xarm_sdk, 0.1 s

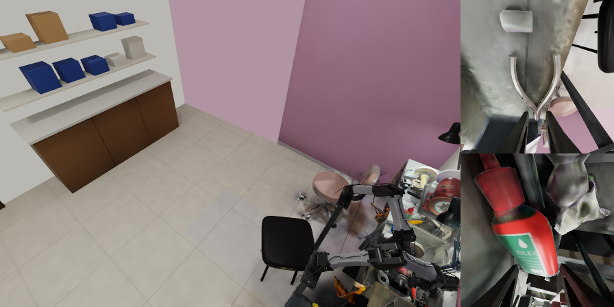R 474 -86 33, 18 19 -96, -98 -1 -19, 61. L 280 47 15, -7 17 -98, -100 -5 6, 26. Camera -104 -964 1348, -44 58 -68, 80 60 0
right.set_servo_cartesian([474.2, -85.8, 33.5, -168.8, 10.8, -87.0])
right.set_gripper_position(562)
left.set_servo_cartesian([280.2, 46.5, 14.6, 176.3, 9.8, -88.0])
left.set_gripper_position(239)

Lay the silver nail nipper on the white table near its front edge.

right.set_servo_cartesian([475.1, -89.7, 31.5, -168.9, 9.2, -87.1])
right.set_gripper_position(556)
left.set_servo_cartesian([283.7, 42.6, 9.6, 177.8, 8.7, -87.9])
left.set_gripper_position(0)
